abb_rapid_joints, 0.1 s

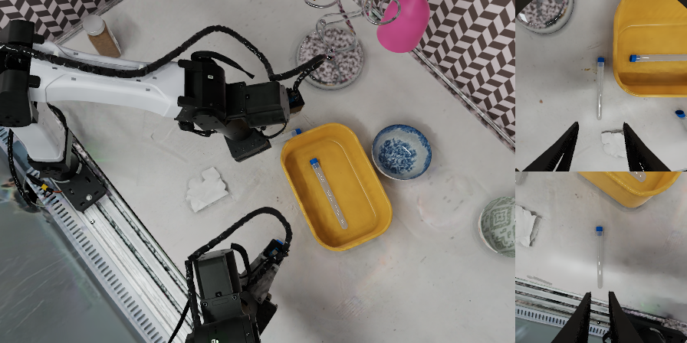R joints 63 64 46 -59 13 45, 130 -135 112, 28 8 -96, 28 -96 1, 25. L joints -38 102 79 -51 -6 -19, 318 78 108, 27 -9 -96, -32 -95 0, 60. Camera 148 -133 900, 16 19 -97, 76 -65 0
T_ROB_R: MoveAbsJ [62.7,63.9,45.9,-59.4,12.8,45.0], vmax, fine, tool0;
T_ROB_R: g_MoveTo 24.6;
T_ROB_L: MoveAbsJ [-38.3,101.7,79.0,-50.8,-6.3,-18.6], vmax, fine, tool0;
T_ROB_L: g_MoveTo 59.7;

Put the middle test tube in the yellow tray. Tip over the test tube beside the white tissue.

T_ROB_R: MoveAbsJ [61.8,66.8,41.4,-51.7,12.7,44.4], vmax, fine, tool0;
T_ROB_R: g_MoveTo 38.4;
T_ROB_L: MoveAbsJ [-37.4,103.9,76.0,-45.0,-5.8,-16.8], vmax, fine, tool0;
T_ROB_L: g_MoveTo 38.4;
